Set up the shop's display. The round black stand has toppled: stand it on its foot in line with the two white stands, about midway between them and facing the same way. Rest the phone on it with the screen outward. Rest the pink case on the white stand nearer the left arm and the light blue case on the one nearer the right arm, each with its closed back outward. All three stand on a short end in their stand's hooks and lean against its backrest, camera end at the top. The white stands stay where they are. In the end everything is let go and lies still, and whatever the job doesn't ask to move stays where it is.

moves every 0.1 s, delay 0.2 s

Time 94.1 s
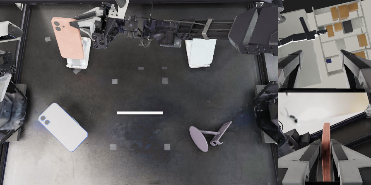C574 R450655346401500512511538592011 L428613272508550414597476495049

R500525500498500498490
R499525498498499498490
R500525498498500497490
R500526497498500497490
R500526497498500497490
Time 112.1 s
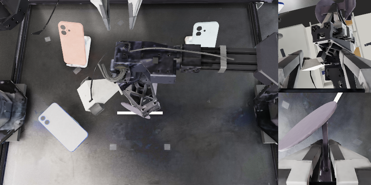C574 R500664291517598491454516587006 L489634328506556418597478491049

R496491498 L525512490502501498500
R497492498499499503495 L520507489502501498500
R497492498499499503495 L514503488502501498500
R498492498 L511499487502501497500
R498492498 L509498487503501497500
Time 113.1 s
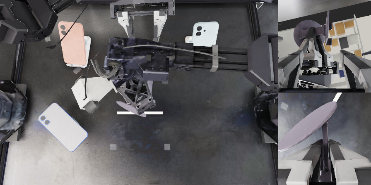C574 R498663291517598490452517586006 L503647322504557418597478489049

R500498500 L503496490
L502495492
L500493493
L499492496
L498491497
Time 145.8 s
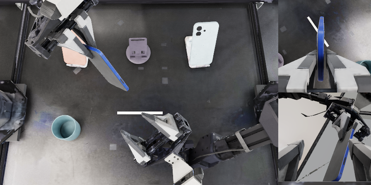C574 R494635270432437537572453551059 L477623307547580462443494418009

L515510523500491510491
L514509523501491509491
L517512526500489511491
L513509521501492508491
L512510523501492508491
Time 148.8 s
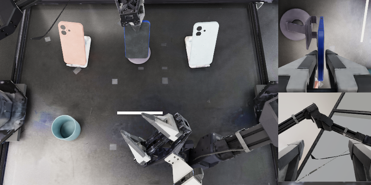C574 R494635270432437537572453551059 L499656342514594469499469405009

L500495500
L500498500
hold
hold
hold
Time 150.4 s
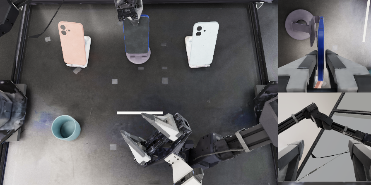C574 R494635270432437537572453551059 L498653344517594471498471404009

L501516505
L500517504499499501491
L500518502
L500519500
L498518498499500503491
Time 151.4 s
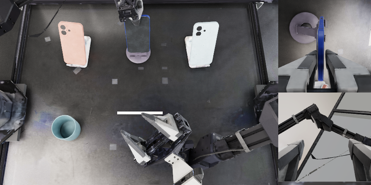C574 R494635270432437537572453551059 L499657347519594472498472404009

L498515495
L499515494
L498513495
L498511495
L498509495
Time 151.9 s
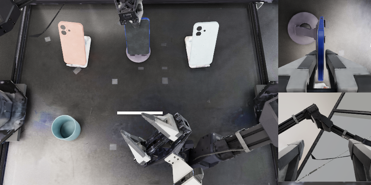C574 R494635270432437537572453551059 L499660347519594472499471404009

L499509496
L499508495
L499508496
L499508496
L499507496
L500505497
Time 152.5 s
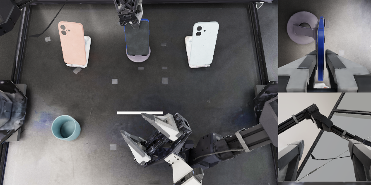C574 R494635270432437537572453551059 L498661346518594471499471404009

L500500500500500500491
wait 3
L500500500500500500525
L500500500500500500525
L500500500500500500519
hold
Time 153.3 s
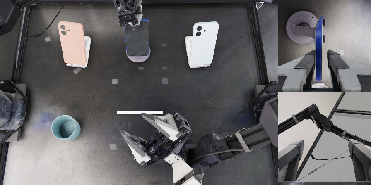C574 R494635270432437537572453551059 L498662346518594471499471404022

hold
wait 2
L496493502499500501500
L492485504
L492478508499500501500
L494471512
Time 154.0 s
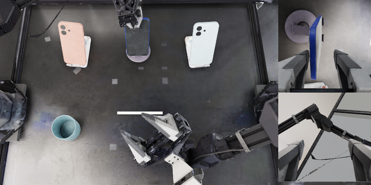C574 R494635270432437537572453551059 L497661345516594470498470405033

L495468514
L497468513502498498500
L492468505502498497526
L486469497502498497526
L476463487502499497515
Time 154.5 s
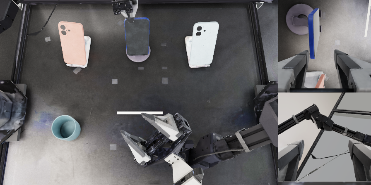C574 R494635270432437537572453551059 L495651348515594470497470405039

L469462480502499497500
L468466478502499497500
L469470478501499497500
L480482486
L491491494
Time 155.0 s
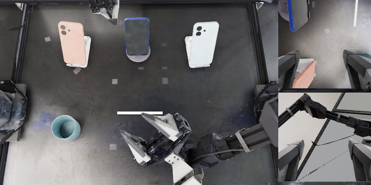C574 R494635270432437537572453551059 L484638340519594472497472404059

L497497499
hold
L499498501
L499498501
L499498501
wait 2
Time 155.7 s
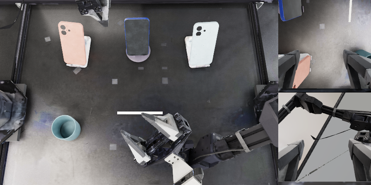C574 R494635270432437537572453551059 L481635338520594472496472404059

hold
hold
hold
hold
hold
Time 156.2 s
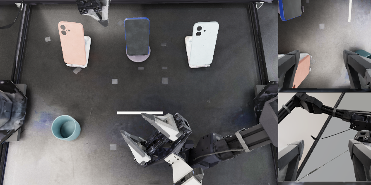C574 R494635270432437537572453551059 L481635338520594472496472404059

hold
hold
hold
hold
hold
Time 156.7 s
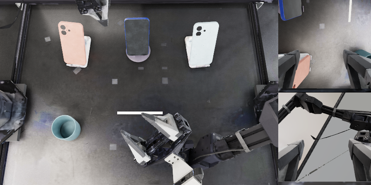C574 R494635270432437537572453551059 L481635338520594472497472404059

hold
hold
hold
hold
hold
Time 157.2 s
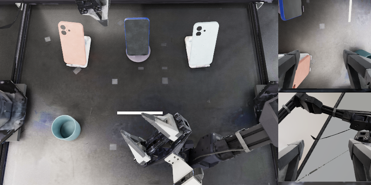C574 R494635270432437537572453551059 L481635338520594472497472404059

done
